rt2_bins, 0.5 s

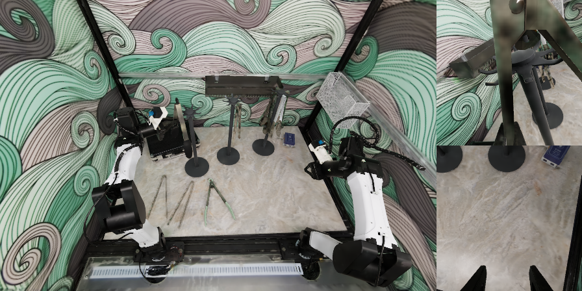R 258 -334 241, 54 15 -83, 27 -96 1, 43. L 424 242 360, 54 -84 -8, -80 -48 -35, 6. Camera -147 74 865, 65 -2 -76, -2 -100 1

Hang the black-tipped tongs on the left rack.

0 127 130 128 130 128 129 134 132 124 109 128 128 128 255
